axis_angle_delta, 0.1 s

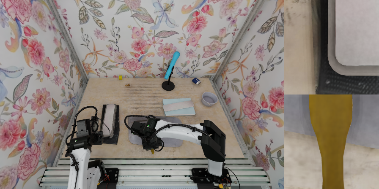R 135 18 69, -2 -5 -100, 17 -98 5, 17. L 185 331 106, 50 2 -87, 3 -100 0, 39. Camera -124 67 863, 64 1 -77, 0 -100 -1

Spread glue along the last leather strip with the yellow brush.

right position: 0.7 -3.2 0.4; rotation: 0.79 -0.41 0.44 2.6; gripper: 1.2
left gripper: 3.8
